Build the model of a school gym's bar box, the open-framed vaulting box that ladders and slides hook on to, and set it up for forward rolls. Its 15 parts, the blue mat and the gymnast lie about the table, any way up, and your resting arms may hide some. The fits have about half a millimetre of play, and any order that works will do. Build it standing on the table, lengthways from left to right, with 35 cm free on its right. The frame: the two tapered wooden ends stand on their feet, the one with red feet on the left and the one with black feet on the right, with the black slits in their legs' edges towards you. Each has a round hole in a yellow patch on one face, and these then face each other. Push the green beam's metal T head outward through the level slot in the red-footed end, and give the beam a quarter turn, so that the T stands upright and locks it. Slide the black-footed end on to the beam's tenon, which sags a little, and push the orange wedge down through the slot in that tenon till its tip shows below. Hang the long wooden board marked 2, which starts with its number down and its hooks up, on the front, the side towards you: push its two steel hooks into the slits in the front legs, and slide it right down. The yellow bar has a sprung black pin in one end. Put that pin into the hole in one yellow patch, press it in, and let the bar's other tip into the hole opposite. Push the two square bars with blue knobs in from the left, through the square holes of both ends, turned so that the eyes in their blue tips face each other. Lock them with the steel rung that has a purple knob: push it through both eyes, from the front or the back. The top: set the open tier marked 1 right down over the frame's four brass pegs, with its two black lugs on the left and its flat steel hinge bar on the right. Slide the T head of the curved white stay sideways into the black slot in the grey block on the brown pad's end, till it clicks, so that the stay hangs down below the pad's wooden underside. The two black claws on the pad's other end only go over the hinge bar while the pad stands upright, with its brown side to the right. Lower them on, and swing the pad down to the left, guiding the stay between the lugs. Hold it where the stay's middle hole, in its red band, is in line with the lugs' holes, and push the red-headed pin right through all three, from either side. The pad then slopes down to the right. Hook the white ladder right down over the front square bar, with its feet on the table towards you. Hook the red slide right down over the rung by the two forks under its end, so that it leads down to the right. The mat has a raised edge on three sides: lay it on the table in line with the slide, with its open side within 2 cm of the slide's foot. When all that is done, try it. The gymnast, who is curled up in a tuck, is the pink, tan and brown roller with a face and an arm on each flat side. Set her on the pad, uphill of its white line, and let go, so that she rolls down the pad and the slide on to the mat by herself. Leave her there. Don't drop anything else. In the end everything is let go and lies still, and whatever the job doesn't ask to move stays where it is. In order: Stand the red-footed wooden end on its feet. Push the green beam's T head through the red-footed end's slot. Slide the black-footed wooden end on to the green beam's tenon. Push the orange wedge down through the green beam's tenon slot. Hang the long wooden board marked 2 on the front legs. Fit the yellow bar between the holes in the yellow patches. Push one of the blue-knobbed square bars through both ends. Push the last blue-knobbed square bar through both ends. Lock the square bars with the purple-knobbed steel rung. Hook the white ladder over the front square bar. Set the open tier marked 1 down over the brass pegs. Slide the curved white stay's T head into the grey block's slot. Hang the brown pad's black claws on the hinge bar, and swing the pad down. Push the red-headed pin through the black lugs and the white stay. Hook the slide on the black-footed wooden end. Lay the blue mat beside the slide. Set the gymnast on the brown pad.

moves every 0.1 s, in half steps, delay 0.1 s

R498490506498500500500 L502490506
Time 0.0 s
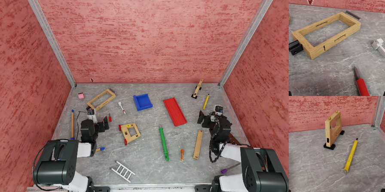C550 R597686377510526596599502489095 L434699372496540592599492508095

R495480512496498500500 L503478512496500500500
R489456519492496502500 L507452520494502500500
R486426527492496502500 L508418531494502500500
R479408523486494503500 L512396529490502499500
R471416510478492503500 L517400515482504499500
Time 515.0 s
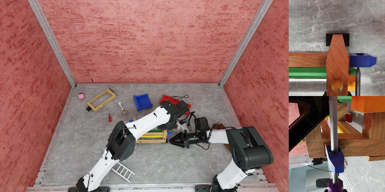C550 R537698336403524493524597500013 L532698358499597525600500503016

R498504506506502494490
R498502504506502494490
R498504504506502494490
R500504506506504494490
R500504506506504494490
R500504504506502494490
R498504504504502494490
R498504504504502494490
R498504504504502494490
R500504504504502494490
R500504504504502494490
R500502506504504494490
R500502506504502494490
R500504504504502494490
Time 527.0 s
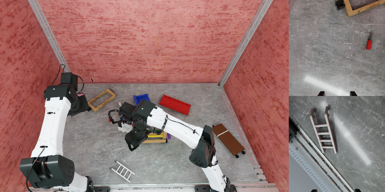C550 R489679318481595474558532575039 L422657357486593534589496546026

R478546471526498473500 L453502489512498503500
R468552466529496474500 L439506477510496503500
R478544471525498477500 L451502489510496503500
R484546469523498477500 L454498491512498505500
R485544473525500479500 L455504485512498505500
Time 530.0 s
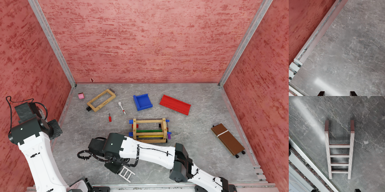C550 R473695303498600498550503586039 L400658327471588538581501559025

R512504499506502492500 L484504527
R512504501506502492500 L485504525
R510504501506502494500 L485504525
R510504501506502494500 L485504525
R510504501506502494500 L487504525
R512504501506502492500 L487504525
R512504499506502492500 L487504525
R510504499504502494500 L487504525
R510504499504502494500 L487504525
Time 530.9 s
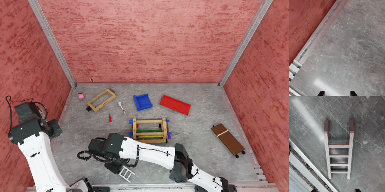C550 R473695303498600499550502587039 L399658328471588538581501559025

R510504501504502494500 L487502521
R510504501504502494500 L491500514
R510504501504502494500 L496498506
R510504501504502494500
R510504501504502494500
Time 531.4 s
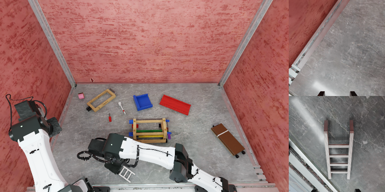C550 R473695303498600499550501587039 L398658330471587540581500559025

R508504498
R506504498
R504504498
R504504500
R502504500
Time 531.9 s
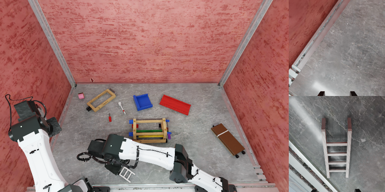C550 R474695303500600501551499586039 L398658330471587540581500559025

R502504500
R502518500500500500540
R502532500500500500540
R500538500500500502521
R488522503501500510500
R480510505503500516500
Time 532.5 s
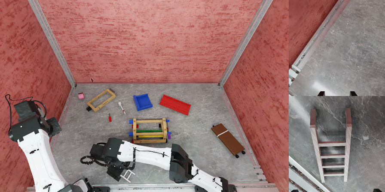C550 R477705302508600500551497586079 L398658330471587540581500559025

R480506505503498518500
R480502505503498518500
R478500505503498518500
R476498505503498518500
R478498505503498518500
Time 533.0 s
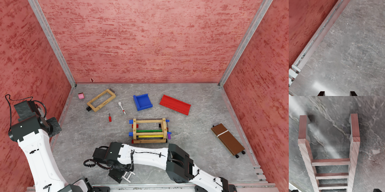C550 R477714302507600500551497586079 L398658330471587540581500559025

R480486505503498516500
R478482505503498516500
R478480505503498516500
R482484505501498514500
R486482503501498512500
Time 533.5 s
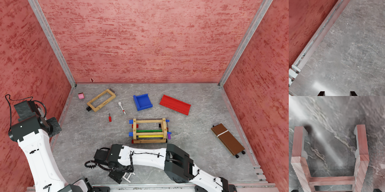C550 R477719302505600500551497586079 L398658330471587540581500559025

R484480503501498512500
R486484503501498512500
R486490503501498510500
R484494503501498510500
R486494503501498510500
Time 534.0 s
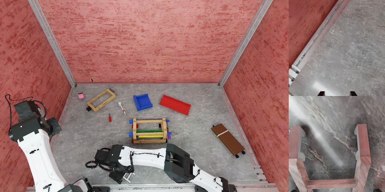C550 R477719302505600500551498586079 L398658330471587540581500559025

R486494503501498510500
R486494503501498510500
R484494503501498510500
R486494503502498508500
R486494503502498508500
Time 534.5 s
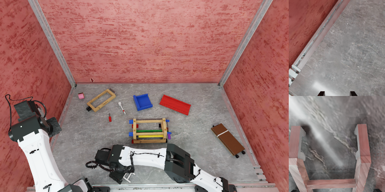C550 R477719302504600500551498586079 L398658330471587540581500559025

R486494503502500508500
R492492502
R494492502
R494492502
R494492502
R494492502
R494492502
R494492502
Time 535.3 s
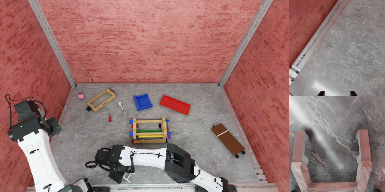C550 R476719302502600501550498586079 L398658330471587540581500559025

R494494502
R494494502
R496494502
R496494502
R498494502
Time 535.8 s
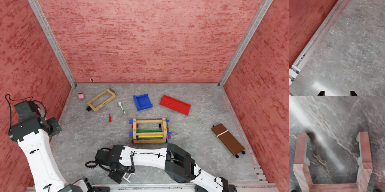C550 R475719302501600501550499586079 L398658330471587540581500559025

R498494502
R498494500
R498494502
R498494502
R498494500
R500494500
R500494500
R500494500
R500494500
R500494500
R500494500
R500494500
R500494500
R500494500
R500494500
R500494500
R500494500
R500494500
R500494500
R500494500
R500494500
R500494500
R500494500
R498494500
R498496500
hold
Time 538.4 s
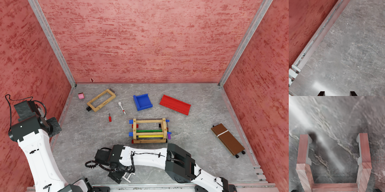C550 R475719302500600501550499586079 L398658330471587540581500559025

hold
R498498502500500500460
R498498502500500500460
R498498502500500500460
R498498500500500500460
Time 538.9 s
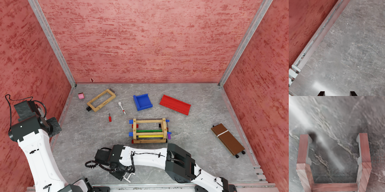C550 R475719302500600501550499586047 L398658330471587540581500559025

R498498500500500500460
R500500500500500500460
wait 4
R500492500 L508500506500506500500
R500484500 L515500513502512498500
R500466500 L531502526502526498500
R498450500502500500490 L544502536502536496500
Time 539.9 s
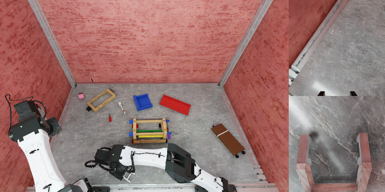C550 R475718302500600501550499586047 L398658331472587541582500557025

R502430494510502503490 L558504545504548496500
R511418489516504503490 L563504550504552496500
R523410477526506505490 L565502548506554496500
R529410474534510510490 L568502546506554496500
R529438482528510508490 L552502535506542496500
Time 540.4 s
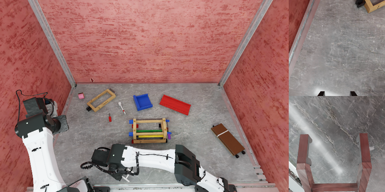C550 R475703300495599509551494586047 L409659338486586548594497533025

R539456488532518510490 L556502533506544496500
R544468496533524512490 L564500534508548496500
R556478507535532516490 L576500534508554494500
R547472515537534526490 L582500533510558495500
R538480536534540534490 L583500529510558495500
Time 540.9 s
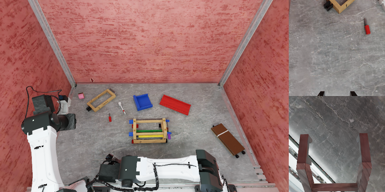C550 R485693295493596526557483581047 L418658343500585553600495508025

R533492550532544536490 L585498527512558495500
R529504564530546534490 L587498523512558493500
R524510571528548534490 L587498521512558493500
R524514581526550533490 L587498517512558493500
R525514590524552533490 L589500513514560493500
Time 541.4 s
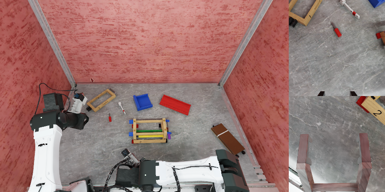C550 R496691301486588545577481561047 L434658347522581554596493471025

R527516600524552531490 L590500509515558491500
R526516602524552529490 L590502505515558491500
R514512575519538523490 L566498504513544491500
R516512573519538521490 L564500502513542491500
R522512577519540521490 L568502500513544489500
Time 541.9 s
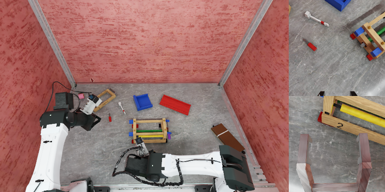C550 R503694316489581557593487536047 L448659348541576550582493443025

R522514569517534517490 L560502499511538491500
R530516580517538515490 L570504496513544489500
R532516580517538517490 L575506492515548489500
R530516576515536515490 L587512487515554485500
R530518566515532511490 L589514485515556485500
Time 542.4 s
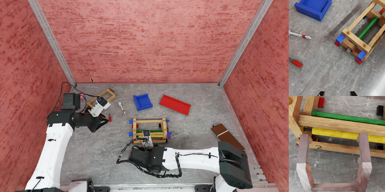C550 R508697328494577564599494515047 L459661347555572543566495425025

R516512543514520509490 L587516481515556483500
R509512527510512505490 L581516480515554483500
R505512518508510500490 L565512482513542483500
R505510518508508500490 L555510483511536485500
R505510518508508500490 L549506483509532484500
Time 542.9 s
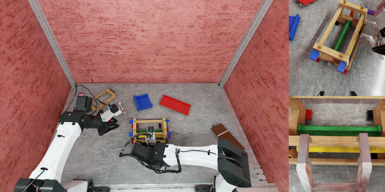C550 R511697332497575566600498507047 L471666343569566530542497409025

R505510516508506498490 L545506482509530484500
R505510516508506498490 L539506484505526486500
R507510516508506498490 L535506484505522488500
R507510516506506498490 L533504486503520488500
R507512516506506498490 L531506484501518488500
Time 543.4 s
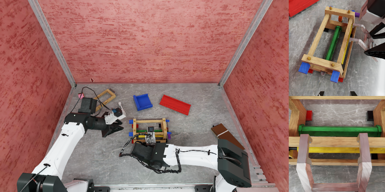C550 R510697333496575566600499507047 L477668342575562524530500405025

R507512516506506498490 L529504484501518488500
R507512516506506498490 L527506483501518488500
R507512516506506498490 L523502485499514490500
R507512514506506498490 L519500487499512490500
R507512512506506496490 L517496489498510492500
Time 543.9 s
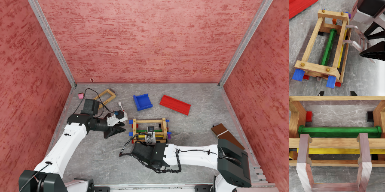C550 R511697333496574567600499506047 L479670341578560520524501403025

R506512508504504496490 L517496489496508492500
R504512506 L515496489496508492500
R502512504 L515498489496508492500
R502512504 L515498489494508492500
R504512504 L515498489494508492500
R504512504 L515498487494508492500
R504512504 L513496487496508494500
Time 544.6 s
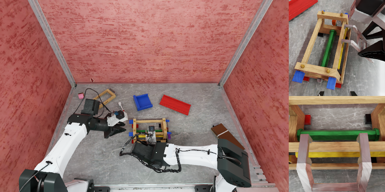C550 R511697334497573568600500505047 L479670341578559520523502403025

R504514504 L513496487496506494500
R502512504 L513496487496506494500
R502514504 L513496487494506494500
R502514504 L513496489496506494500
R502514504 L513496489496506494500
R502514502 L513496489496506494500
R502514504 L513496489494506494500
R502512502 L513496489494506494500
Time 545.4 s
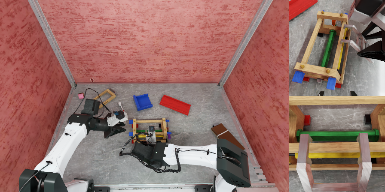C550 R511697334497573568600499505047 L479670341578559520523502403025

R502508502 L511496489496506494500
R502506502 L511496491496506494500
R502508502 L509498490496504494500
R502508502 L509498490496504494500
R502508502 L509498490496504494500
R502508502 L509496490496504494500
R502508502 L509496490496504494500
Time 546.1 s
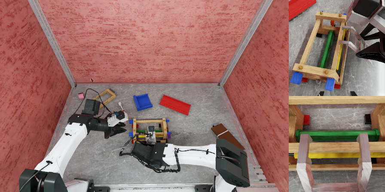C550 R511698334498573568600499505047 L480670340579559519522502403025

R502506502 L508496492496504496500
R502504500 L506498492496504496500
L506498492496504496500
L506498494
L504498494
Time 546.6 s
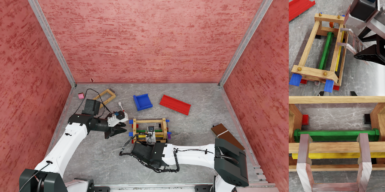C550 R511698335499573568600498504047 L480670340580558518522501402025

L504498494
R502506502 L504498494
R502510506 L504498494
R502512508 L504498494
R499514510 L504500494
R497516510 L502500496
R496514508
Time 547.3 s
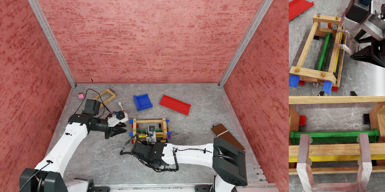C550 R512700336499573569600498503047 L481670340580557517521500402025

R496514508500496500490
R495514510
R496514508
R496516508
R494516504
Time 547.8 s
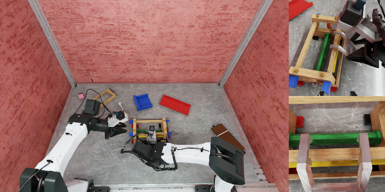C550 R512702338499572569600499502047 L481670339581557516521499402025

R494518502
R494520500
R494518500
R494516500
R494510500
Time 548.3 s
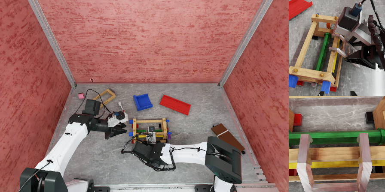C550 R512706338499572569600498503047 L481670339581557516520499402025

R496506498
R496504498 L502496502
R496504498
R496504498
R496504498
R496504498
R498504498
R498504498
R498504498
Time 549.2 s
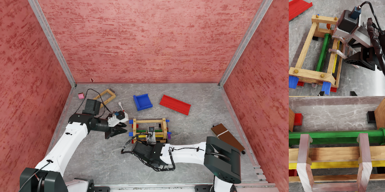C550 R511706339499572570600499503047 L481670339581557516520499402025

R498504498
R496504498
R496502498
R496502496
R496502496
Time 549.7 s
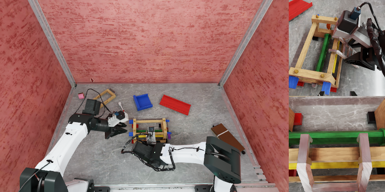C550 R512706339499572569600498504047 L481670339581557516520499402025

R496502496
R496502496
R496504496
R496502496
R496502498
R498502498
R498502498
R498502498
R498502498
R498502498
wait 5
